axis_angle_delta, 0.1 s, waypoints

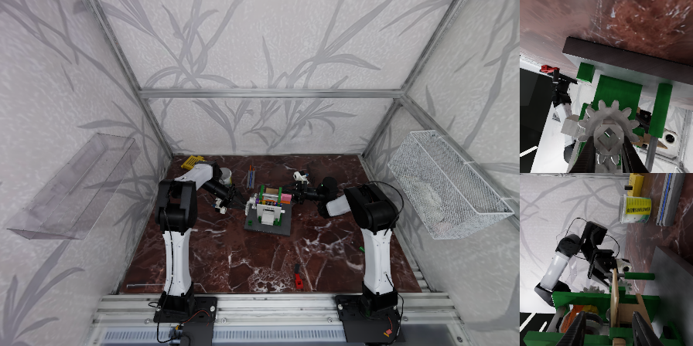R 416 -55 114, 14 99 1, 4 1 -100, 44. L 355 125 97, -29 -82 -50, 95 -19 -25, 23. Camera -51 61 800, 64 -1 -77, -1 -100 0

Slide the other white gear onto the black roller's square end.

right position: 0.0 0.0 0.0; rotation: 0.55 0.32 -0.77 0.4; gripper: 4.4
left position: 0.0 -0.4 0.5; rotation: -0.42 0.62 0.66 3.2; gripper: 1.3
